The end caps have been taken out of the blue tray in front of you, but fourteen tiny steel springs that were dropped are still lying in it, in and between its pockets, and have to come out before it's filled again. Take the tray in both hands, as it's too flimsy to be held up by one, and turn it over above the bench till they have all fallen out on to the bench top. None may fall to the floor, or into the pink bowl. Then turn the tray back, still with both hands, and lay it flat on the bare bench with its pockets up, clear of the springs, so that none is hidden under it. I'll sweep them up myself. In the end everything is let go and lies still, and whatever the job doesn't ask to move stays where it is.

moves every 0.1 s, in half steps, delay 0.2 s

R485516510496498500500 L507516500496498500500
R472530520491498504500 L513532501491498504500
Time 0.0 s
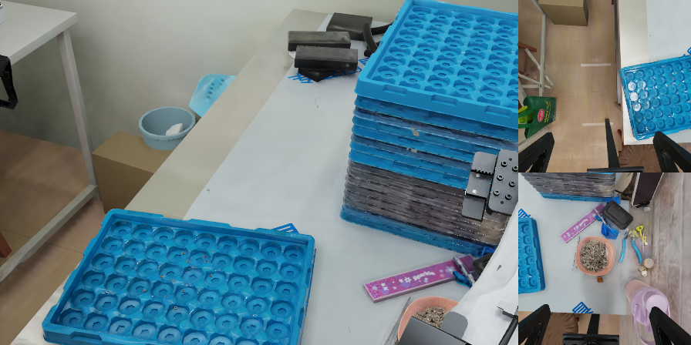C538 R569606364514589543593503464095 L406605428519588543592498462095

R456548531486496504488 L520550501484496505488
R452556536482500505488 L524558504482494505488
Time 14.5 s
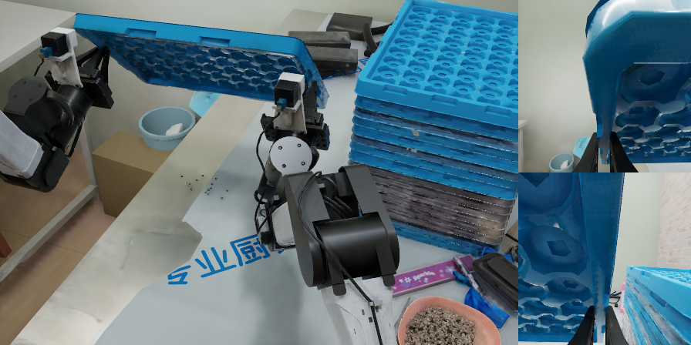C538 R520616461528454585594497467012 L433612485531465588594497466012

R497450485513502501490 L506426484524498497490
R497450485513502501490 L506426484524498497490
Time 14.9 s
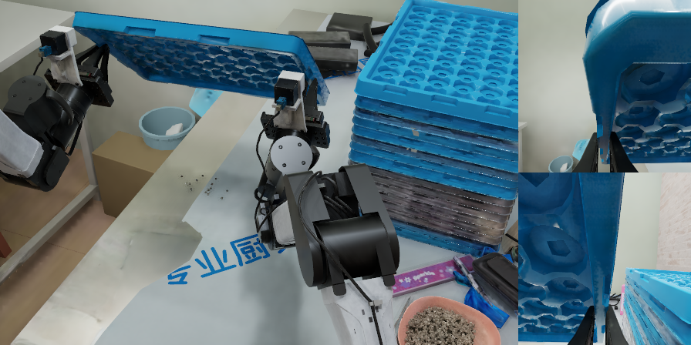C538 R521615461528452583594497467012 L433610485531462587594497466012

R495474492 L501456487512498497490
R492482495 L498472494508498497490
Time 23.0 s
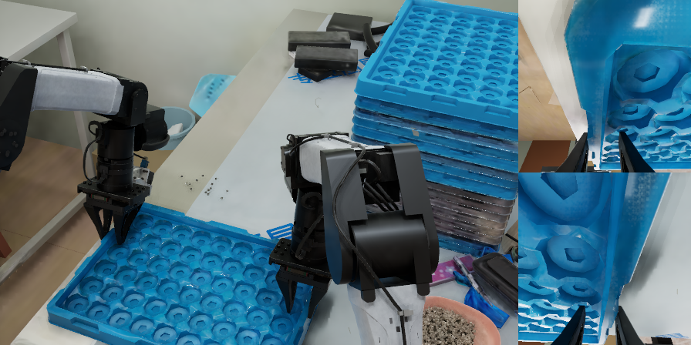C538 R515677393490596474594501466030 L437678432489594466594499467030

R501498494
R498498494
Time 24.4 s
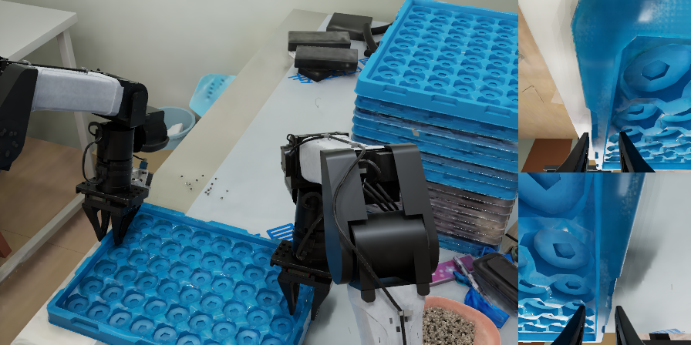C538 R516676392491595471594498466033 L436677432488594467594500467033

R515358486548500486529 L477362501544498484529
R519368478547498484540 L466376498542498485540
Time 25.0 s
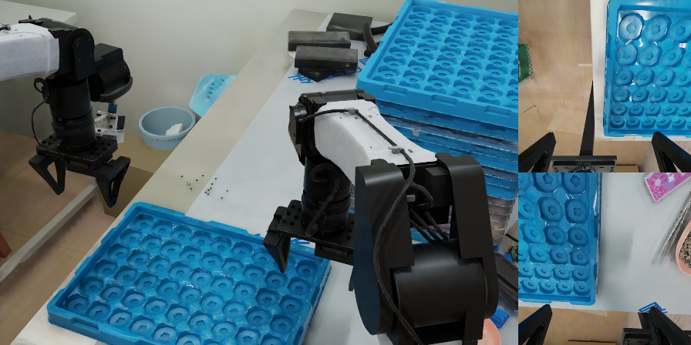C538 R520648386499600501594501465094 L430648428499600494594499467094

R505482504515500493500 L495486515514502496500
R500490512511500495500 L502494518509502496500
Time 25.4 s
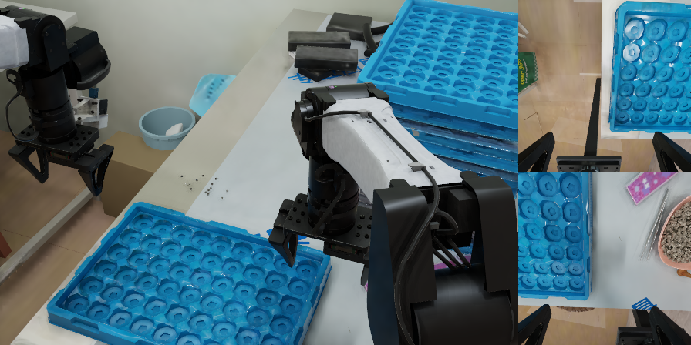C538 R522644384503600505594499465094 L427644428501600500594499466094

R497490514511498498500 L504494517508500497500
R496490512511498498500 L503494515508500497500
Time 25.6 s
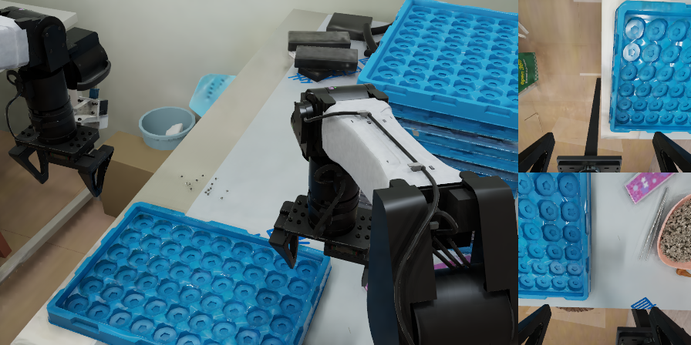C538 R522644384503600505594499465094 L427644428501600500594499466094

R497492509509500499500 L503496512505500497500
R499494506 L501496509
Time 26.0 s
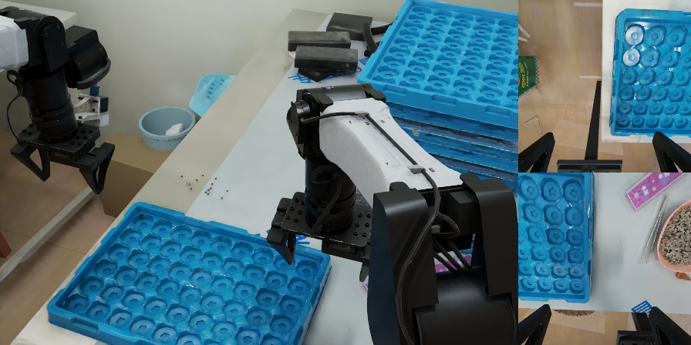C538 R522643385504600509594500466094 L428644430502600502594499466094

L503496501
L503496501
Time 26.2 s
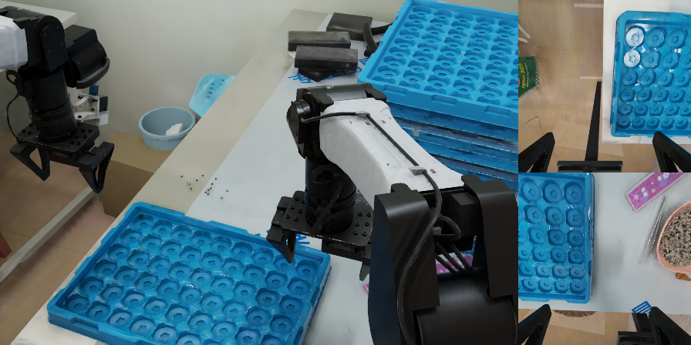C538 R522643385504599510594500466094 L427644430502600503594499466094

L503496501
L503496501
L503496501
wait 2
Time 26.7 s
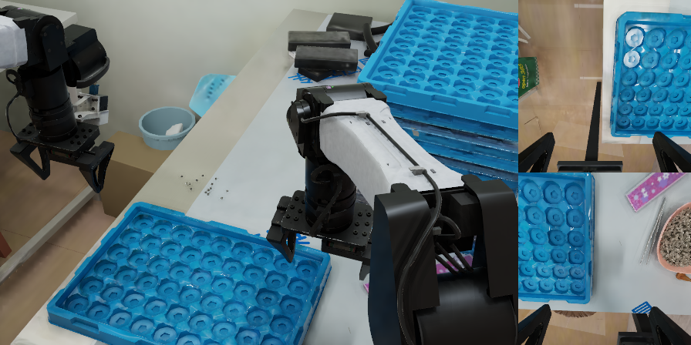C538 R522643385504599510594500466094 L428644430502600503594499466094

hold
hold
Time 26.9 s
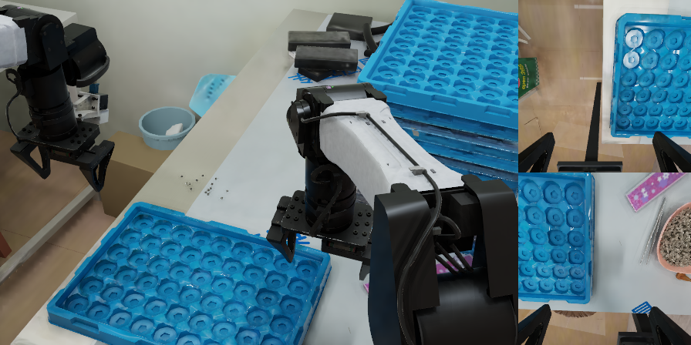C538 R522643385504599510594500466094 L428644430502600503594499466094

hold
hold
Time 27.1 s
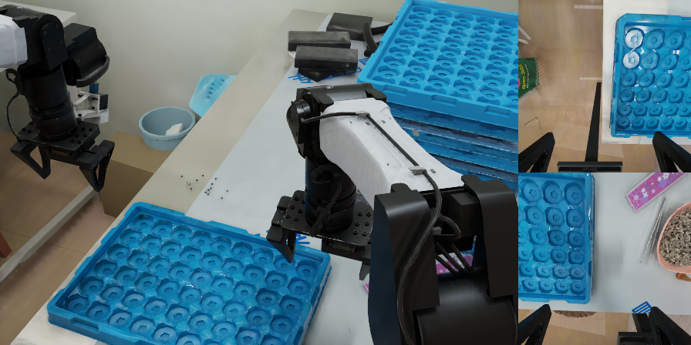C538 R522643385504599510594500466094 L428644430502600503594499466094

hold
hold
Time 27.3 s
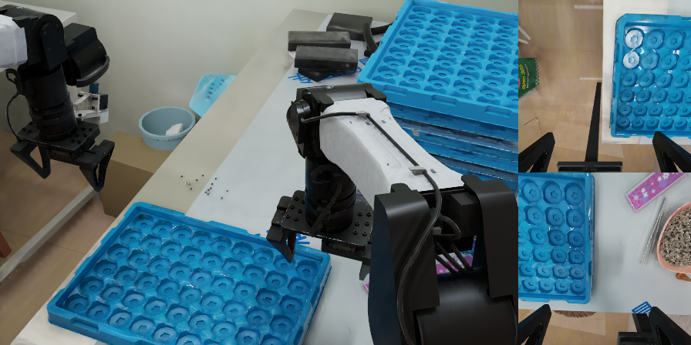C538 R522643385504599510594500466094 L428644430502600503594499466094

hold
hold
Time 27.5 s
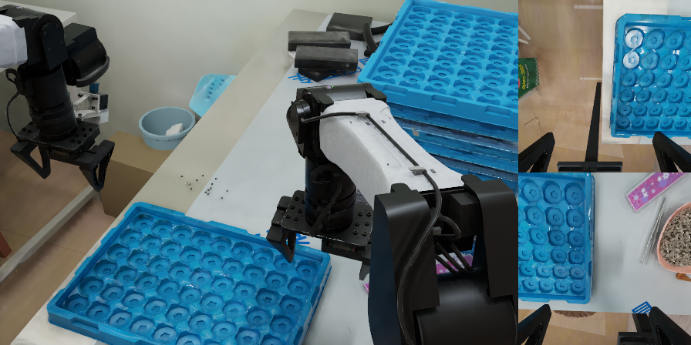C538 R522643385504599510594500466094 L428644430502600503594499466094

hold
hold
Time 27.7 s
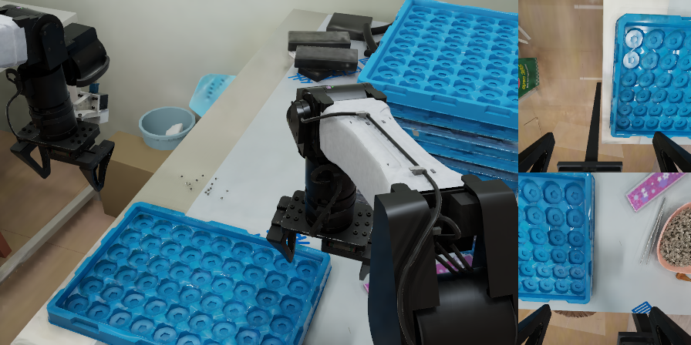C538 R522643385504599510594500466094 L428644430502600503594499466094

hold
hold
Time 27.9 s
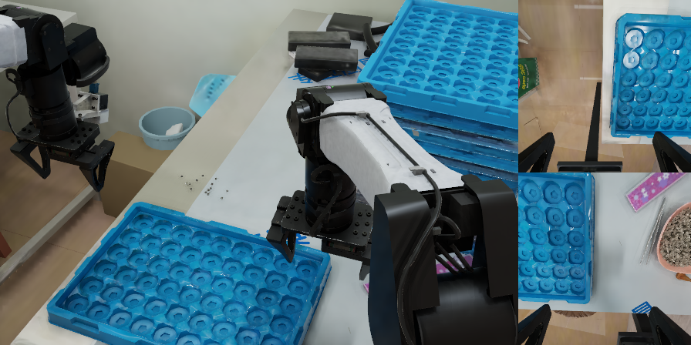C538 R522643385504599510594500466094 L428644430502600503594499466094

done
